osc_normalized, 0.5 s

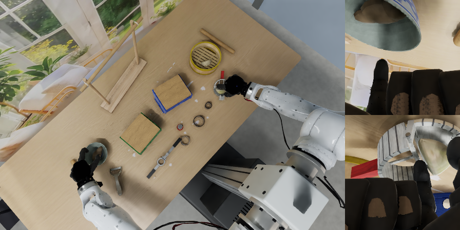R 316 -321 20, 14 41 -90, -99 14 -9, 29, tips -7 -133 178, -1 -182 183, 3 -140 115, 13 -136 104, 23 -130 90. L 569 352 90, 19 -75 -63, 94 33 -11, 40, tips -35 126 185, -33 188 186, -9 137 114, 2 136 103, 13 133 91. Camera 287 129 1130, 12 -16 -98, -75 -66 1

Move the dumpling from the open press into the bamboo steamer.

[-0.004, -0.001, 0.002, 0.008, -0.003, 0.005, 0.67, 0.016, -0.014, -0.006, 0.012, 0.020, -0.008, 0.000, 0.000, 0.000, 0.000, 0.000, 0.000, 0.000, 0.000, 0.000, 0.000, 0.000, 0.000, 0.000, 0.000, 0.000, 0.09, 0.000, 0.000, 0.000, 0.000, 0.000, 0.000, 0.000, 0.000, 0.000, 0.000, 0.000, 0.000, 0.000, 0.000, 0.000]
